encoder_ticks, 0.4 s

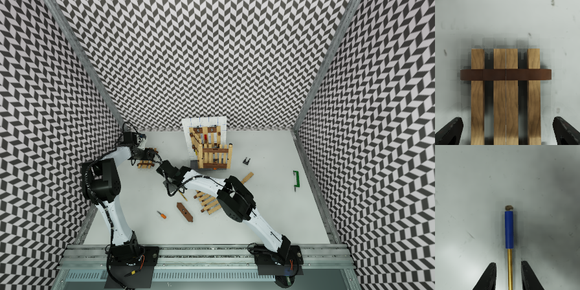R joints 59 136 113 -37 9 14, 320 179 56, 39 35 -85, 67 -74 0, 22. L joints 10 121 85 -24 5 11, 507 371 40, 50 -2 -87, -4 -100 0, 82. Camera -113 -59 887, 63 1 -77, 0 -100 -1
2720,3590,3337,1630,2149,2211,22,2157,3425,3018,1779,2102,2170,82

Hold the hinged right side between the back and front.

2720,3590,3337,1630,2149,2211,23,2157,3454,3022,1807,2103,2170,82
